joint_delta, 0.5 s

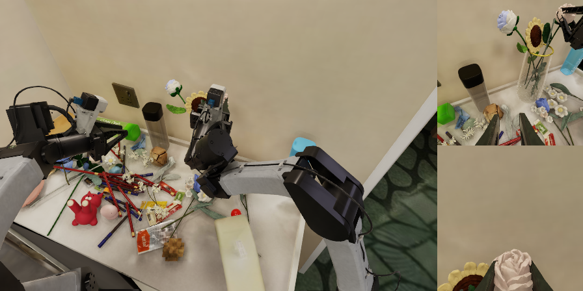R joints 55 119 79 76 68 -26, 405 1 318, 93 -28 23, -25 -96 -15, 32. L joints 15 68 54 -19 55 27, 341 257 264, 67 -67 -32, -70 -71 2, 24. Camera -119 1 704, 68 0 -73, 1 -100 0

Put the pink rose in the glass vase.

R506531507513513475493 L500500500500500500501
